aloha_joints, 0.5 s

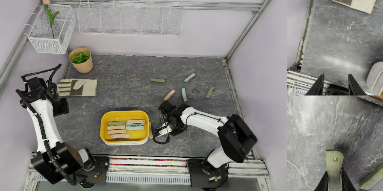R joints 44 93 52 -49 1 -70, 185 -127 34, 1 -2 -100, 91 41 0, 23. L joints 32 73 69 -73 3 13, 215 427 192, 23 8 -97, 31 -95 0, 40. Camera -96 43 936, 48 -1 -88, 2 -100 2
[0.564, 1.268, 1.212, -1.268, 0.060, 0.233, 0.43, 0.772, 1.626, 0.904, -0.862, 0.023, -1.228, 0.24]

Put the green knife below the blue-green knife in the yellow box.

[0.564, 1.268, 1.212, -1.268, 0.060, 0.233, 0.42, 0.838, 1.553, 1.464, -1.489, 0.011, -1.113, 0.04]
